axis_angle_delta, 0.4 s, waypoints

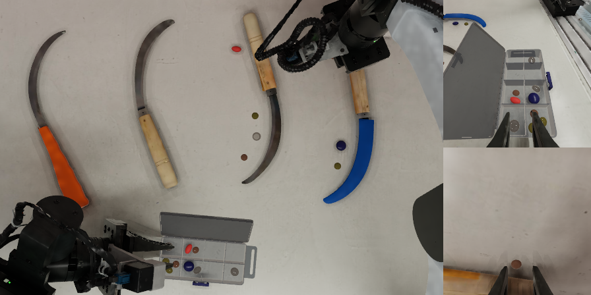R 481 -212 19, 0 -1 -100, 93 37 -1, 25. L 156 63 33, -6 -88 -47, -100 8 -3, 24. Camera 277 0 676, 7 -3 -100, 0 -100 4

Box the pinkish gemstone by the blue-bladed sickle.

right position: -0.4 0.3 -0.5; rotation: 0.79 0.62 0.05 1.3; gripper: 2.5
left position: -0.1 0.1 -0.2; rotation: 0.82 0.43 0.39 0.8; gripper: 2.4
